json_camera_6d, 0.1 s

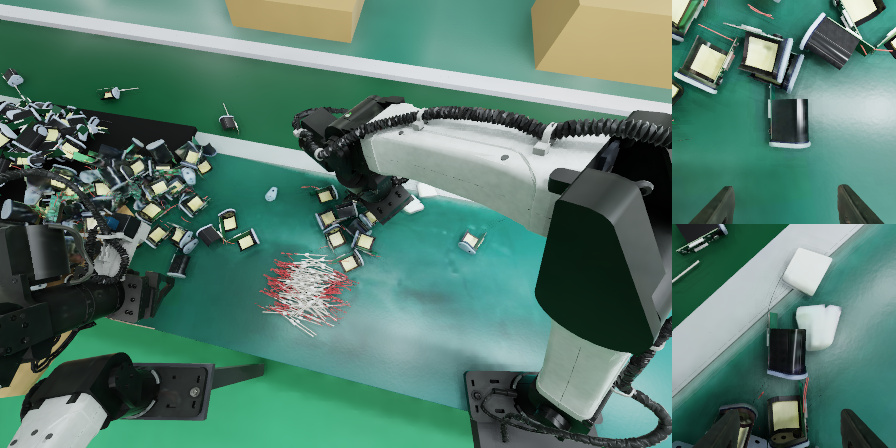R 95 -52 556, 37 11 92, 58 75 -32, 60. L -315 95 495, 8 -4 100, 98 16 -8, 61. Camera 557, -1 -41 -91
{"right": {"position": [0.095, -0.052, 0.556], "rotation": [0.730, -0.650, -0.211, 0.576, 0.751, -0.323], "gripper": 0.060}, "left": {"position": [-0.315, 0.095, 0.495], "rotation": [0.161, -0.986, -0.050, 0.983, 0.165, -0.075], "gripper": 0.061}}

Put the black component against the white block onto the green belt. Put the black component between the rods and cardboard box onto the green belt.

{"right": {"position": [0.098, -0.046, 0.563], "rotation": [0.714, -0.660, -0.236, 0.569, 0.742, -0.354], "gripper": 0.060}, "left": {"position": [-0.310, 0.095, 0.499], "rotation": [0.175, -0.982, -0.072, 0.979, 0.181, -0.098], "gripper": 0.061}}
